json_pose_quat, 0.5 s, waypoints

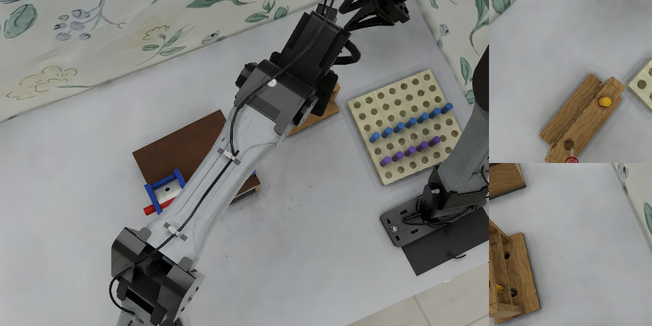R 364 -284 161, 12 73 -67, 95 -27 -12, 36. L 284 -150 191, 33 -40 -85, -75 -66 2, 6. Camera 44 70 899, 21 -10 -97, -43 -90 0
{"right": {"position": [0.364, -0.284, 0.161], "rotation": [0.285, -0.745, -0.531, -0.286], "gripper": 0.036}, "left": {"position": [0.284, -0.150, 0.191], "rotation": [0.121, 0.879, -0.392, 0.244], "gripper": 0.006}}

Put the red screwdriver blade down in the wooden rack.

{"right": {"gripper": 0.037}, "left": {"position": [0.283, -0.148, 0.191], "rotation": [0.112, 0.882, -0.380, 0.254], "gripper": 0.000}}
